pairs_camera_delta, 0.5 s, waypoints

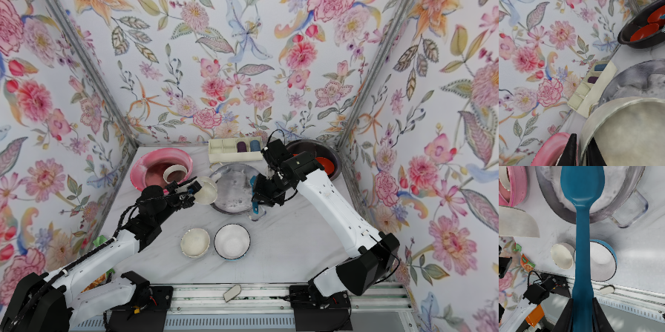R 24 111 704, -48 48 74, 85 47 24, 19. L -195 51 774, 49 -55 68, 57 79 23, 10. Camera 872, 0 -64 -77

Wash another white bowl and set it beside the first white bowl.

R: position x=+0 y=+0 z=+0 rotation rx=+0.0 ry=+0.0 rz=-0.1 grip=-19 | L: position x=-61 y=+46 z=-14 rotation rx=-17.0 ry=-2.7 rz=-10.4 grip=-10
